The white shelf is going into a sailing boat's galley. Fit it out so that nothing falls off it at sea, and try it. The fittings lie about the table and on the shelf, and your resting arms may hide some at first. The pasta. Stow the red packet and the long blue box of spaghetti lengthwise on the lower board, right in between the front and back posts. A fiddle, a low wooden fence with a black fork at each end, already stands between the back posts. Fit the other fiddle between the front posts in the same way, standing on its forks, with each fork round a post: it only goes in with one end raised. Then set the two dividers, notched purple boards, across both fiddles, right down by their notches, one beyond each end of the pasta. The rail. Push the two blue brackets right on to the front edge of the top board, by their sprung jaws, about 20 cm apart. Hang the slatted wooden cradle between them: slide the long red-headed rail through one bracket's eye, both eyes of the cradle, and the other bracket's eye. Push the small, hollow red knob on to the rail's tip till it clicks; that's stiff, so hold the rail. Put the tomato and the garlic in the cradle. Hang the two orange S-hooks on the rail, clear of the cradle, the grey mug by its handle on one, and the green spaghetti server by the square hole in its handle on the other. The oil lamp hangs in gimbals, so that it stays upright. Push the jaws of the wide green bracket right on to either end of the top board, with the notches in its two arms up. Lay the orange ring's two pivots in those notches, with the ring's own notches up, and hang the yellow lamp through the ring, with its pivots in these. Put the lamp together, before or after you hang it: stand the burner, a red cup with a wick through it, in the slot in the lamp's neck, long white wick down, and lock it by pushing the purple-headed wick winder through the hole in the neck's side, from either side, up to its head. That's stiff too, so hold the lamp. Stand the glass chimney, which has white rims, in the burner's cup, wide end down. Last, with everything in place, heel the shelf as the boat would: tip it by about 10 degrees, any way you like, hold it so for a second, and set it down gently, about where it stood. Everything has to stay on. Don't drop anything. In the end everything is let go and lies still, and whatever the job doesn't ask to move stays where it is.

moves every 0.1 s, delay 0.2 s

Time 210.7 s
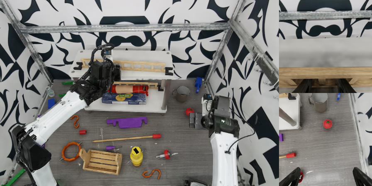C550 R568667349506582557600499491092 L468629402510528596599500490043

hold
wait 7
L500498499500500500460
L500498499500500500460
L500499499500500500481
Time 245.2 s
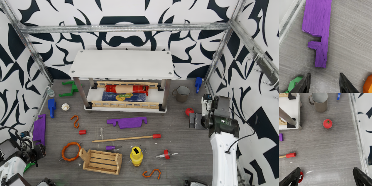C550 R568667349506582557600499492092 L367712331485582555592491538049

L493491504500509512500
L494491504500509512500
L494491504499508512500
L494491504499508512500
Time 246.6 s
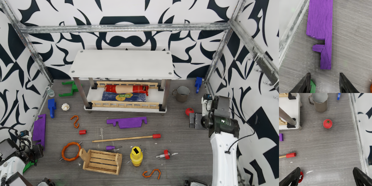C550 R568667349506582557600499492092 L365711331482581556594498534049

L500499500499503503500
L500499500499502503500
L500507494496500502500
L500514488493498502500
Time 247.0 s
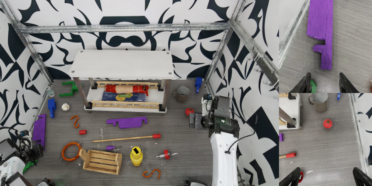C550 R568667349506582557600499492092 L365711331481581555594499533049

L500523494493498502500
L501531501494499501500
L502533505495500501500
L498527507498499502500
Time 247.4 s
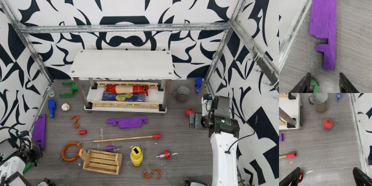C550 R568667349506582557600499492092 L364714331480583552594502534049

L495519509500499503500
L494516510501499503500
L499516503
L503508504500502500500
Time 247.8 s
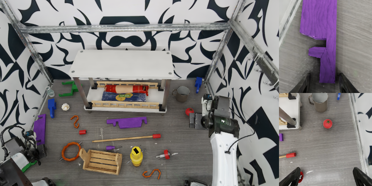C550 R568667349506582557600499492092 L363720336479582553594502534049

L505500506501505499500
L506500504501505499500
L506501503500504499500
L505502501499503499500
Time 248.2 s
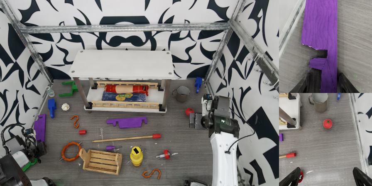C550 R568667349506582557600499492092 L362719338479580556594502533049

L505502500499503499500
L504502500
L505503499499503499500
L505504499
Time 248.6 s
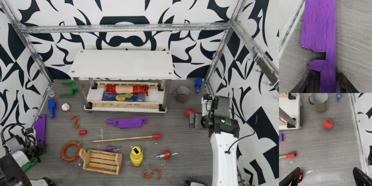C550 R568667349506582557600499492092 L362719339479580556594502533049

L505504499
L504504498
L504504498
L504504498
L505504499
L505504499
L504504498
L504503498
L504503498
L504503498
L504503498
L503503498
L503503498
L503503499
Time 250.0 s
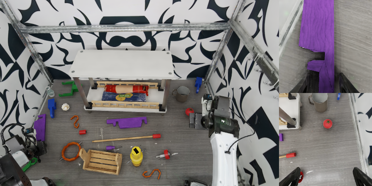C550 R568667349506582557600499492092 L363719339480580557595501532049

L502503499
L502503499
L502502499
L502502499
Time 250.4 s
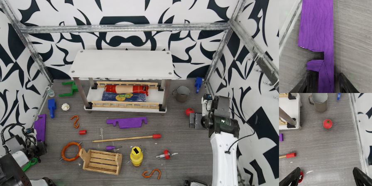C550 R568667349506582557600499492092 L363719339481580557595501531049

L502502499
L502502499
L502502499
L502502499
L502502499
L502502499
L502502499
L502502499
L501502499
L501501499
L501501498
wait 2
L500500499500499500460
L500500499500499500460
L500501499500499500471
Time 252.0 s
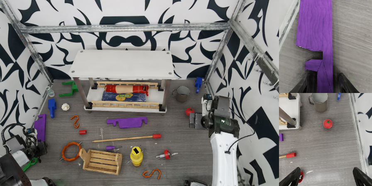C550 R568667349506582557600499492092 L363720339481581556595501530030

L500500499500499500478
L500500499500499500478
L500500499500499500478
hold
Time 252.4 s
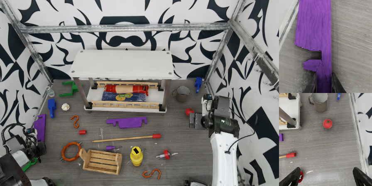C550 R568667349506582557600499492092 L363720339481581556595501530024

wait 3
L500492499
L500483499
L499475499
L497469502
L494472505
L495479504
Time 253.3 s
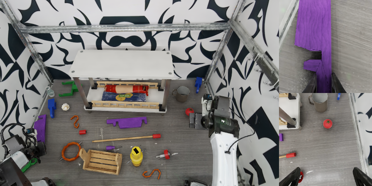C550 R568667349506582557600499492092 L365716337482582555595500530024

L495486503
L495487504
L493484506502500503490
L491481508504500504490
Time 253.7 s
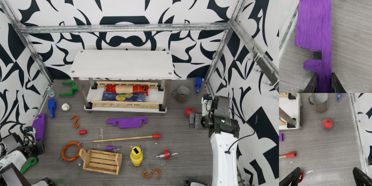C550 R568667349506582557600499492092 L366714337484583553595499530024

L491480509504500504490
L491480508504500504490
L491480508504500504490
L491480508504500504490
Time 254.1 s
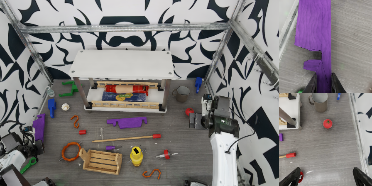C550 R568667349506582557600499492092 L366712337484583553595499530024

L491482508504500504490
L491484508504500504490
L491485508504500504490
L491486508504500504490
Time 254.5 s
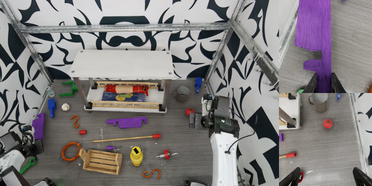C550 R568667349506582557600499492092 L366711337484583553595499530024

L491485508504500504490
L491485509504500504490
L491485509504500504490
L490485509504500505490
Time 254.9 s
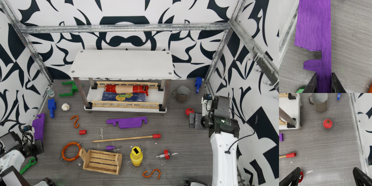C550 R568667349506582557600499492092 L366711336484583553595499530024

L490485509504500505490
L490485509504500505490
L491485509504500504490
L491485509505500504490
L492487508504500504490
L493490506503500503490
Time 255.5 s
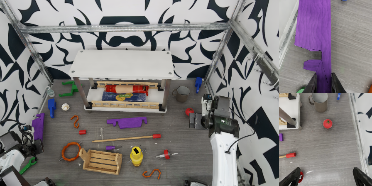C550 R568667349506582557600499492092 L365710337483583554595499531024

L494491506503500503490
L494490506503500503490
L494491506503500503490
L493491506503500503490
L493491506503500503490
L494491506503500503490
L493491506503500503490
L494491506503500503490
L494491506503500503490
L494491506503500503490
L494491506503500503490
L493490506503500503490
L494491506503500503490
L495493505503500503490
L496495503502500502490
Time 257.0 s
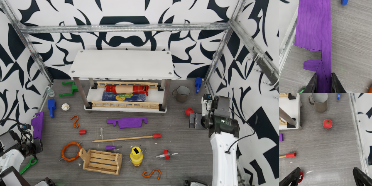C550 R568667349506582557600499492092 L364708338483582554595500531024

L496495503
L496496503
L496496503
L496496503
L496496503
L496496503
L497496503
L498496503
L499498502
L499498501
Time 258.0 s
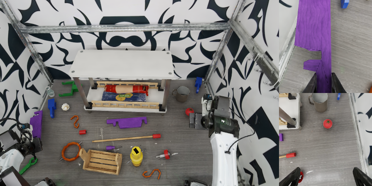C550 R568667349506582557600499492092 L364708338482581555595501531024

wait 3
L508485495504501494490
L517471490508502487490
L530460486511504480490
L543460484511506474490
L559468483508508469490
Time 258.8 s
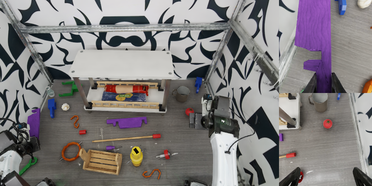C550 R568667349506582557600499492092 L364698337484577562595494532024

L569473481505509465490
L570478483503509466490
L566481484502507468490
L562483486501505469490
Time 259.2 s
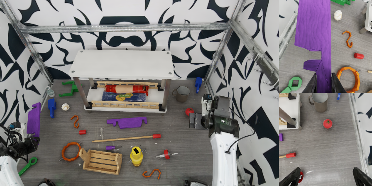C550 R568667349506582557600499492092 L377686333504571570593472523024

L560485488500505470490
L560484490499505470490
L557485491499504470490
L556485491498504469490
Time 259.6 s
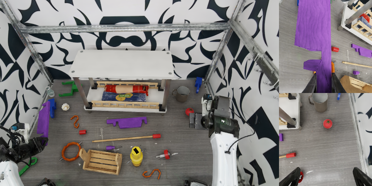C550 R568667349506582557600499492092 L392680331521567571587454517024

L554485492498503469490
L546488493496503471490
L546488494496503470490
L546490496496503468490
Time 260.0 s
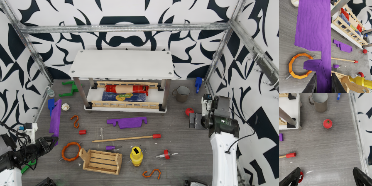C550 R568667349506582557600499492092 L407674329539559571577437510024

L546490498497505466490
L542491499496505465490
L534491503496505465490
L530490504497505466490
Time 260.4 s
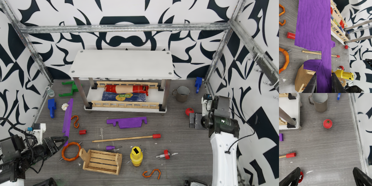C550 R568667349506582557600499492092 L421670328556546568559419506024

L525489504499507467490
L521487504500508468490
L516486504501510469490
L513485503503511469490
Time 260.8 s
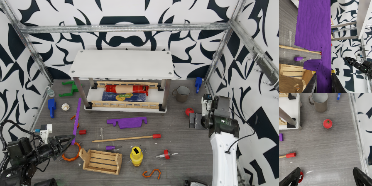C550 R568667349506582557600499492092 L428669329570528566532406505024

L510488514504511475490
L508489521504509482490
L505489522504507489490
L505491520505505494490
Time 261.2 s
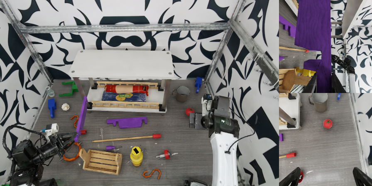C550 R568667349506582557600499492092 L430668334579508561507400504024

L504493516506503497490
L503497514505502499490
L502501513503501499490
L501501511
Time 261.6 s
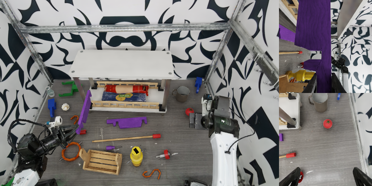C550 R568667349506582557600499492092 L431666340582503557502400502024

L501499510
L500499510
L500498510
L500499511
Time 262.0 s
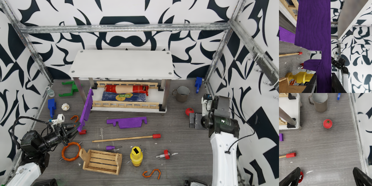C550 R568667349506582557600499492092 L432667344582502556501400502024

L500499509
L500499506
L500499503
L500500502
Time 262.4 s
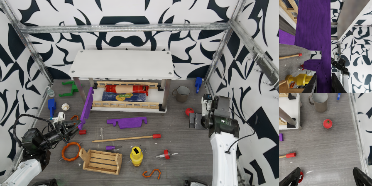C550 R568667349506582557600499492092 L432667346582502557501400501024

L500500502
L500501502
L500501502
L500501502
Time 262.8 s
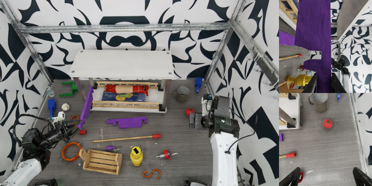C550 R568667349506582557600499492092 L432667346582501557501400500024

L500501502
L500501502
L500501502
L500501502
L500501502
L500501502
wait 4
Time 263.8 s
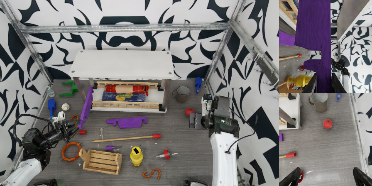C550 R568667349506582557600499492092 L432667346582501557501400501024

L500500501501499501490
hold
L501500516502499501490
L501501530
L501500531503499502490
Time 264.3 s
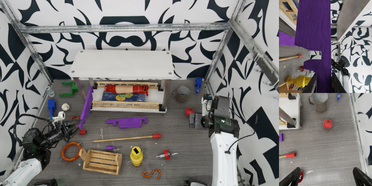C550 R568667349506582557600499492092 L432667347582501557501400501024

L499500534504499502490
L500495534507499502490
L501495530507500502490
L501497532506499502490
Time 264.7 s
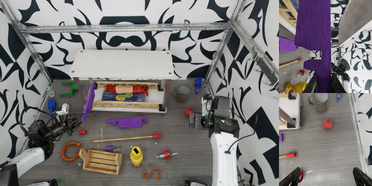C550 R568667349506582557600499492092 L432669359582503557501400503024

L501498533505499502490
L500498529505499502490
L500502530504499501490
L500505527503500501490
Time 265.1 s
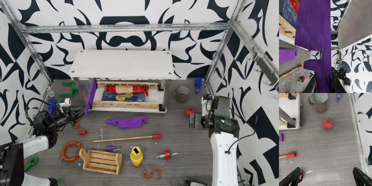C550 R568667349506582557600499492092 L433669371582502558502400501024

L501504523503500501490
L500506519503500501490
L500506515503500501490
L500507515
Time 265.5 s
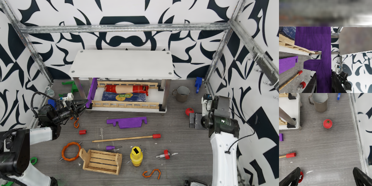C550 R568667349506582557600499492092 L433671379582502558502400500024

L500505509
L501504507
L501503506
L501505508
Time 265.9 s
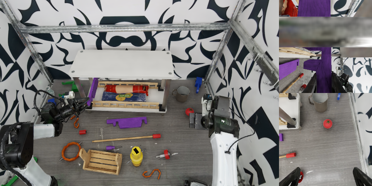C550 R568667349506582557600499492092 L433673383582501558502400500024

L500506508
L500506508
L500505507
L500504504
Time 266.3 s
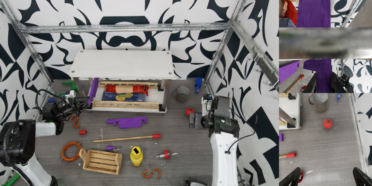C550 R568667349506582557600499492092 L433674386582501558502400499024

L499504501499500500490
L499503499
L499502499
L499502499
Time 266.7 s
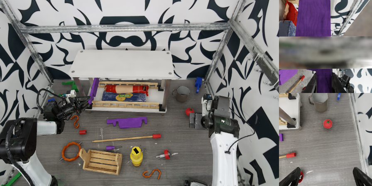C550 R568667349506582557600499492092 L433675387582501558502400499024

L500502499
L500502499
L499502499
L499502499
L500502499
L500502499
L499502499
L499502499
L499502499
L499502499
L500502499
L500502499
L500507496498500500490
L501511493497501500490
L502518492496501500490
L503524492496501500490
L503528493497501500490
L503527494
L503524494
L503521494
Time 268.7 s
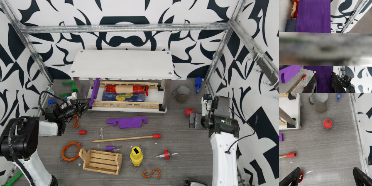C550 R568667349506582557600499492092 L433682386582503557502400503024

L503520494
L503520494
L503521493
L502522493
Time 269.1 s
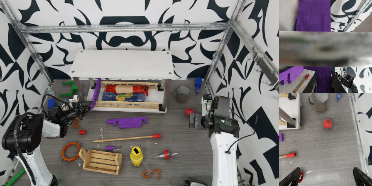C550 R568667349506582557600499492092 L434686386582502557502400501024

L502521493
L502520493
L502516493
L500508497499501500490
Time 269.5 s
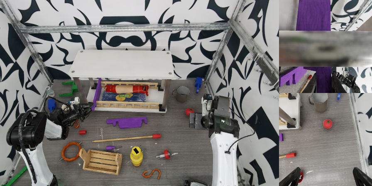C550 R568667349506582557600499492092 L434691386582502557502400500024

L499503502499500500490
L499503502
L499503501
L499505500
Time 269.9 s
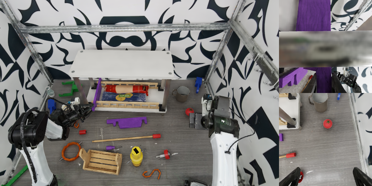C550 R568667349506582557600499492092 L434691386582501557502400498024

L500506499
L500506499
L500506499
L499506499
L500506499
L500506499
L500506499
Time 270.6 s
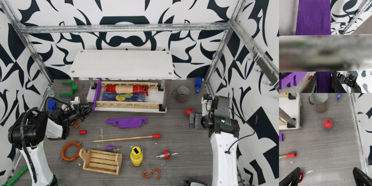C550 R568667349506582557600499492092 L434690387582501557502400498024

L500505499
L500505499
L500505499
L500505499
L500505499
L500505499
L500504499
L500503499
L500503499
L500503499
L500503499
L500503499
L500503499
L500503499
L500503499
L500503499
L500503499
L500503499499500500522
L500502499499500500522
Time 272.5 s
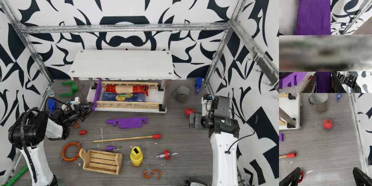C550 R568667349506582557600499492092 L434691387582501557502400499024

L500502499499500500519
hold
hold
hold
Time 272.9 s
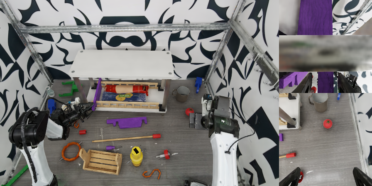C550 R568667349506582557600499492092 L434692386582502557502400500044

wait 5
L500498500
L500498500
L500498500
L500498500
L500498500
L500498500
L500498500
hold
R488509504501499500489 L493498495
R476517508502498501489 L486498489
R467524511503497501494 L481497485
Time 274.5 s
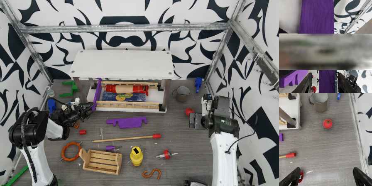C550 R568667349505582557600499492087 L434693386582502557502400501044

R478517510504501500500 L482492488
R481513513506503500488 L484490483503502500500
R479513515508503500488 L487486478503503500500
R472518516508502500494 L486483473503502500500
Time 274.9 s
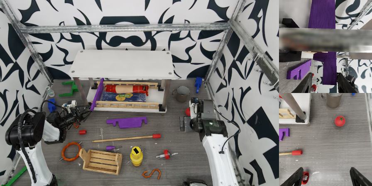C550 R557675351500583556600500499076 L428694382581503559502400503044

R480513514507503500500 L489483479504502500500
R481512516507504500488 L489484480503502503500
R479513518508504500488 L487485480502502506500
R472522518507503500494 L484486476501501509500
